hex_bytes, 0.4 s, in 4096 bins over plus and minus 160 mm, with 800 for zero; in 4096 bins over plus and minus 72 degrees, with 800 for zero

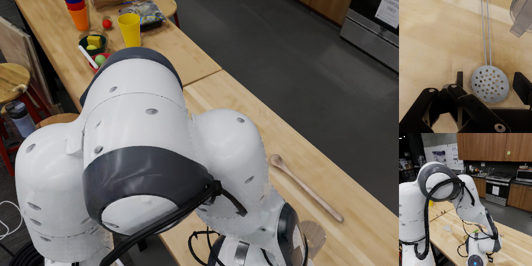R 155 900 325, 35 77 54, 83 0 -55, 67. Camera 919, 0 75 66, 100 0 0

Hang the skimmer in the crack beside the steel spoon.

8008057FA8008008003D9
